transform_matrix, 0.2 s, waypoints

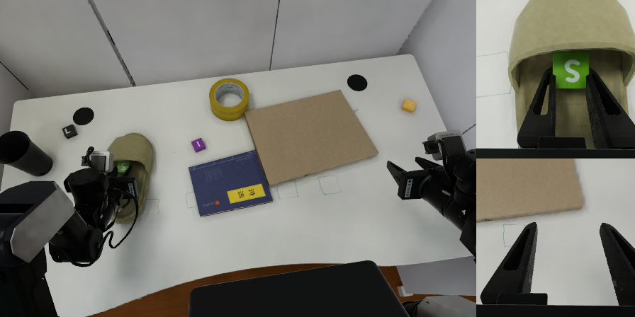R 287 -346 187, 76 0 -65, 0 -100 0, 59. L 421 265 40, 80 -13 -59, -16 -99 0, 29. Camera 109 23 770, 38 -6 -92, -15 -99 0
right matrix: 0.651 -0.002 0.759 0.287 -0.002 -1.000 -0.001 -0.346 0.759 -0.001 -0.651 0.187; gripper: 0.059
left matrix: 0.582 -0.162 0.797 0.421 -0.097 -0.987 -0.129 0.265 0.807 -0.002 -0.590 0.040; gripper: 0.029

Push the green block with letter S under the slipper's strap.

right matrix: 0.647 0.007 0.762 0.287 0.004 -1.000 0.006 -0.345 0.762 0.000 -0.647 0.187; gripper: 0.060
left matrix: 0.575 -0.186 0.797 0.445 -0.107 -0.983 -0.152 0.257 0.811 0.002 -0.585 0.035; gripper: 0.000
